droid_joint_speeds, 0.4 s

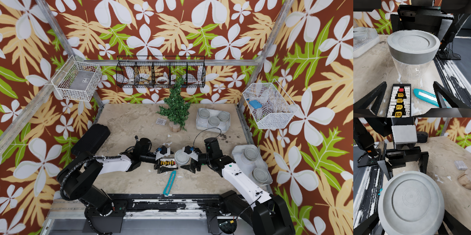R joints 20 60 31 -17 -46 -36, 205 -97 146, 20 84 -51, 97 -24 -2, 77. L joints -38 92 35 26 47 22, 212 -27 116, -2 -94 -35, -100 1 2, 90. Camera -119 -57 906, 63 0 -78, -1 -100 0

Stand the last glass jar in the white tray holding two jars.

[0.24, -0.59, -0.31, 0.11, 0.80, 0.70, 0.33, 0.09, -0.06, -0.06, -0.05, 0.08, 0.07, 0.01]
